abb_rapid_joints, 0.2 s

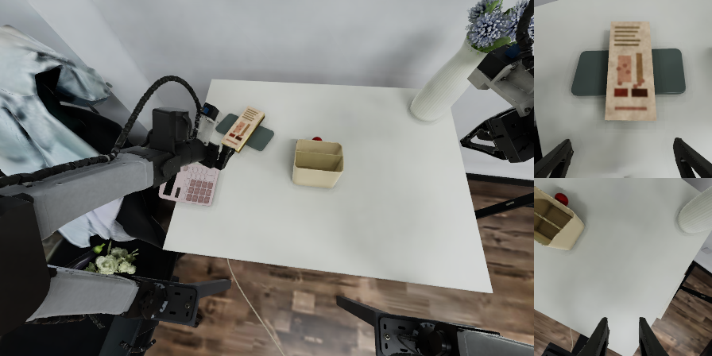R joints -1 92 103 -81 -9 -31, 343 -290 272, 35 15 -93, 52 -85 6, 29. L joints -8 96 48 0 10 11, 410 225 70, 63 -26 -73, -39 -92 0, 93. Camera 97 12 614, 38 10 -92, 12 -99 -6
T_ROB_R: MoveAbsJ [-1.1,92.1,103.4,-80.7,-9.0,-31.5], vmax, fine, tool0;
T_ROB_R: g_MoveTo 28.6;
T_ROB_L: MoveAbsJ [-7.7,96.4,48.1,0.2,9.9,11.1], vmax, fine, tool0;
T_ROB_L: g_MoveTo 93.2;

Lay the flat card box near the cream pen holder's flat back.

T_ROB_R: MoveAbsJ [-0.8,90.8,104.1,-80.1,-10.0,-30.1], vmax, fine, tool0;
T_ROB_R: g_MoveTo 29.6;
T_ROB_L: MoveAbsJ [-7.9,97.1,47.9,1.8,11.0,11.3], vmax, fine, tool0;
